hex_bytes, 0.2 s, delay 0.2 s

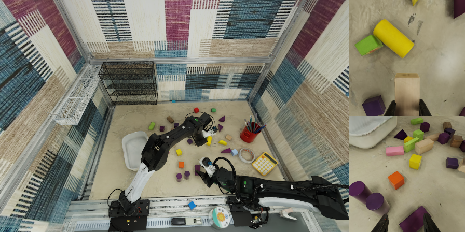R 131 790 278, -65 48 59, 68 2 73, 41. L 159 814 452, 29 95 9, 33 -1 -95, 24. Camera 889, -1 78 63, 100 1 0

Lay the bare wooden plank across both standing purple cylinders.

7B391A7937136CC8D88CD7C58176B77F380C817FFF
